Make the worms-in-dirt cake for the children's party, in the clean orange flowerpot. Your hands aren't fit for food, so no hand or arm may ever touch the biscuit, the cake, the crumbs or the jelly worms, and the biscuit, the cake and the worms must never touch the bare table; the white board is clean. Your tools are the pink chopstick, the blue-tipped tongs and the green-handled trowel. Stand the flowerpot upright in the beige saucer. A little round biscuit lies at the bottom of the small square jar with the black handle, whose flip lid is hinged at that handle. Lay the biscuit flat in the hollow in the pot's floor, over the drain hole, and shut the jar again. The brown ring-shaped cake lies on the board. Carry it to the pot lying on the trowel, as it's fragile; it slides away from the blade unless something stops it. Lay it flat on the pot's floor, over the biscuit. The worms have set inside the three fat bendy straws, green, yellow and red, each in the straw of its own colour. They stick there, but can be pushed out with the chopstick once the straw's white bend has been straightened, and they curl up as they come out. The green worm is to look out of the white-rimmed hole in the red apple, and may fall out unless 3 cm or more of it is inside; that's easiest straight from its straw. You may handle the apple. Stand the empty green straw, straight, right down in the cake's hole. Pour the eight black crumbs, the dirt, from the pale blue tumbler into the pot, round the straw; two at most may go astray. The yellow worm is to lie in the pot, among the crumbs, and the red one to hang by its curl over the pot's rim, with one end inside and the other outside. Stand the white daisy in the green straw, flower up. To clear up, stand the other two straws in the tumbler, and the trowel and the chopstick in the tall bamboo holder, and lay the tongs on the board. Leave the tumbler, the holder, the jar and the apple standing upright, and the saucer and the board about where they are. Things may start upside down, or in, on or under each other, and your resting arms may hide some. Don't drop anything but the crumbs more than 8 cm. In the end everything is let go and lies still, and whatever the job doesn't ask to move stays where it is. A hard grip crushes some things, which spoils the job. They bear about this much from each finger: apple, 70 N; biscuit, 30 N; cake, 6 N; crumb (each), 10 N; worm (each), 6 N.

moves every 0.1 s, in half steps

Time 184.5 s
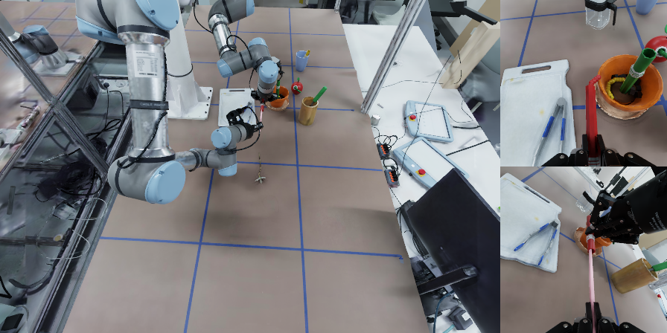C555 R514726471552553567577436491007 L519725512498590544599508489016

R503498535
R502498526
R502498518
R501498511
R500498506
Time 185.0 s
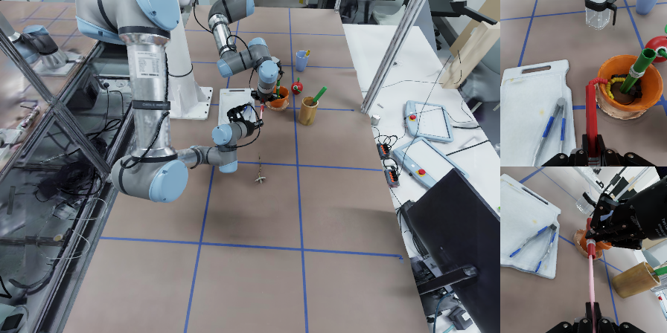C555 R515726474552553567577436491007 L519725512498590544599508489016

R499496504
R499496502
hold
hold
hold
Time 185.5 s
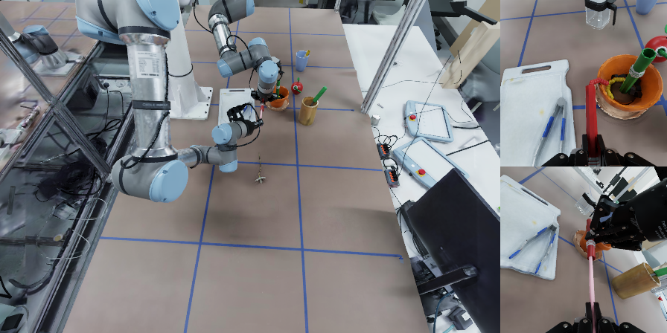C555 R515726475552553567576436491007 L519725512498590544599508488016

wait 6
R501502503 L500502500
R504504508
R504506514 L500504500
R504508518 L501506498
R505508523 L501506498
R504508527 L501506498
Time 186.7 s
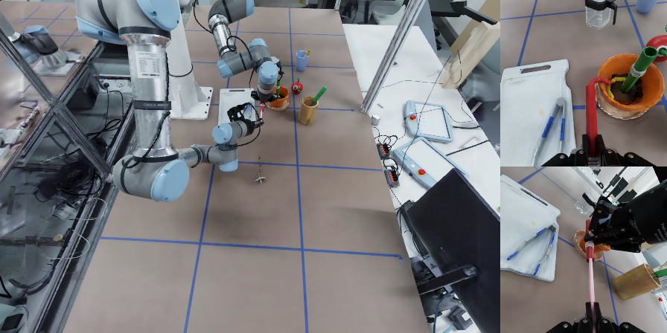C555 R515726476552552568576436491007 L519726513498589545599508489016

R502510526 L501506498
R501510528 L501506498
R502512526 L501508498
R502514526 L499510497
R500516523 L498512499
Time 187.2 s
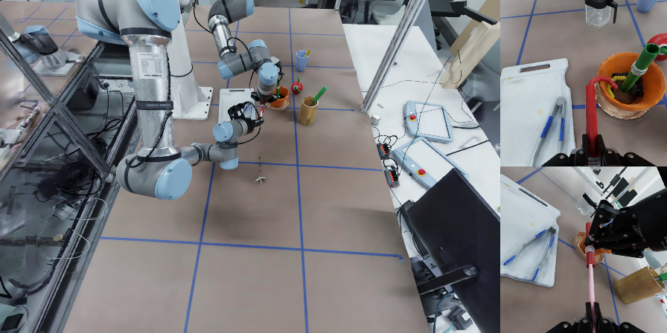C555 R515728480552552568576436491007 L519728513498589545599508489016

R500518523 L498514499
R501518522 L498516499
R501520522 L498516499
R501520522 L500518500
R499520521 L500518500
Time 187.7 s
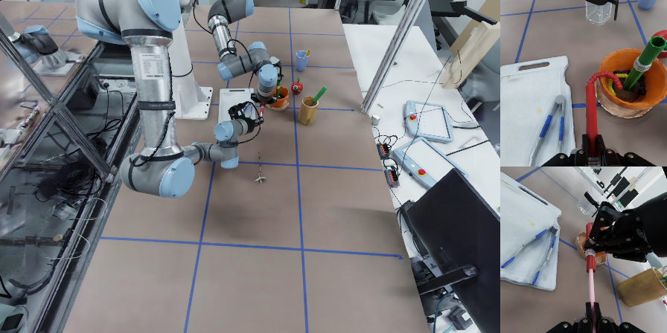C555 R516730482552552567577436491007 L518730512498590544599508489016

R499520521 L499518502
R499518523 L499518502
R499520523 L499518502
R500518523 L499518504
R501520522 L500520506
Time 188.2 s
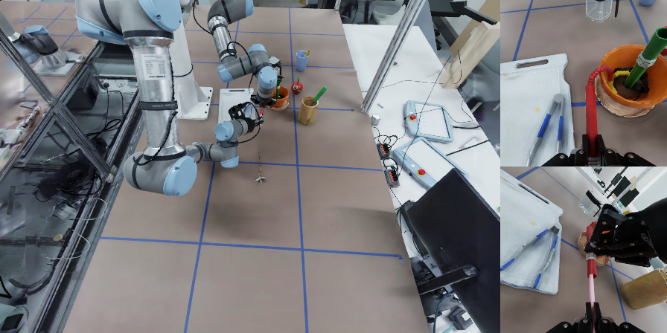C555 R516733485552553567577436491007 L518732512498590544599508488016

R501520522 L500520506
R499520521 L499522508
R499520521 L499522508
R499518521 L499520508
R500516519 L500518506
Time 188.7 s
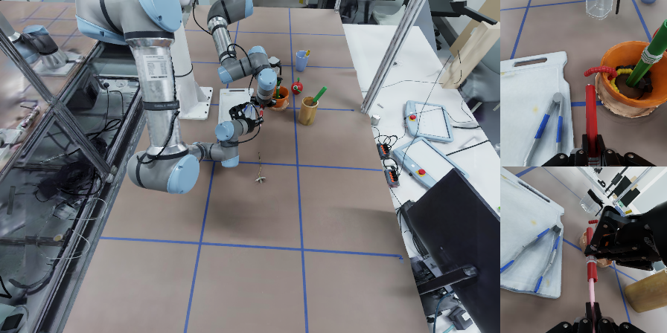C555 R516736487552553567577436491007 L518735513498590544599508488016

R499510515 L500514506
R499506510 L501510504
R499504508 L501506504
R498502506 L501504504
R499502504 L501504504
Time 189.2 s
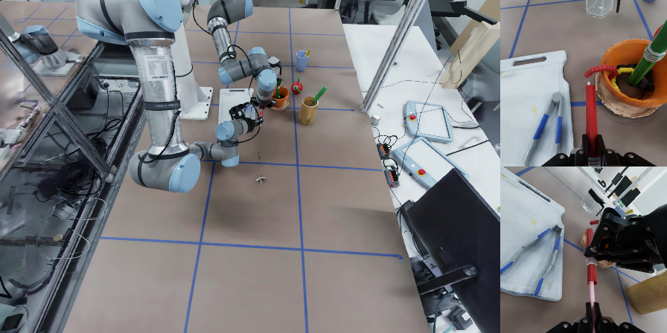C555 R516737489552553567577436491007 L518736513498590544599508488016

L501502503
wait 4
R498500476
R495500454
R491500416
R488500386
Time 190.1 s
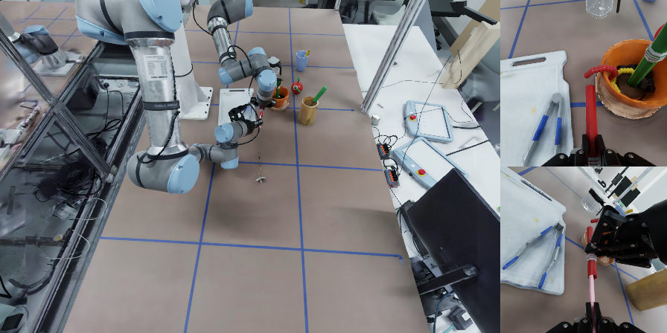C555 R515737485552552568576436491007 L518737514498590544599508489016

R487500365
R485498353
R484500344
R482500342
R481500339
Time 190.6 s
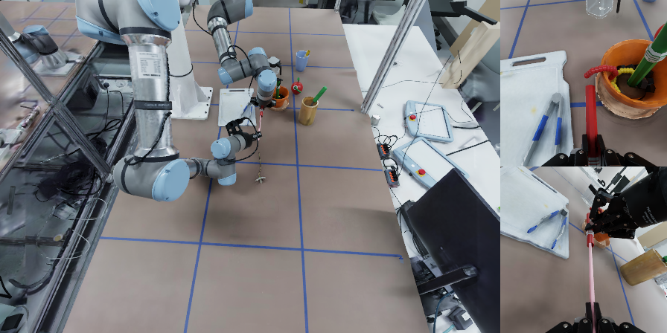C555 R513737464552552568576436491007 L518737514498590544599508489016

R482498337
R499458375494504504493
R515418414487506506493
R533374467481508512493 L493480496
R546342507476510515493 L488462492
